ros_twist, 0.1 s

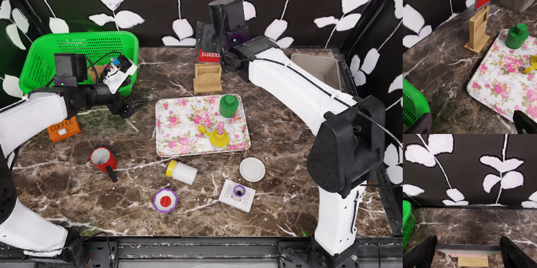R 556 -52 243, 87 13 -47, 7 -99 -14, 75. L 430 183 134, 50 -64 -58, -79 -61 -1, 92. Camera -3 -2 719, 45 -1 -89, 0 -100 1

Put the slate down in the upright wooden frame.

right_twist: {linear: {x: 0.000, y: 0.000, z: 0.000}, angular: {x: 0.00, y: -0.01, z: -0.04}}
right_gripper: {position: 0.064}
left_twist: {linear: {x: 0.000, y: 0.000, z: 0.000}, angular: {x: 0.00, y: 0.00, z: 0.00}}
left_gripper: {position: 0.092}
